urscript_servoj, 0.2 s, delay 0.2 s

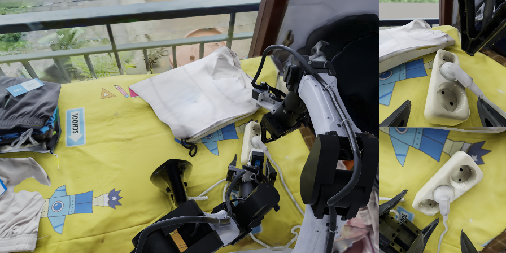R joints -12 119 103 -79 -10 -37, 378 -282 100, -3 20 -98, 42 -89 -20, 43. L joints -65 138 74 42 -44 -17, 342 -229 35, 92 -31 -26, -32 -95 2, 83. Camera 3 -1 854, 50 -7 -86, -15 -99 0
servoj([-0.2181, 2.0803, 1.7932, -1.3710, -0.1801, -0.6519]) # right
rq_move(136) # right
servoj([-1.1392, 2.4095, 1.2952, 0.7276, -0.7699, -0.2968]) # left
rq_move(24) # left

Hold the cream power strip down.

rq_move(139) # right
servoj([-1.1163, 2.4508, 1.3349, 0.7374, -0.7209, -0.2801]) # left
rq_move(136) # left
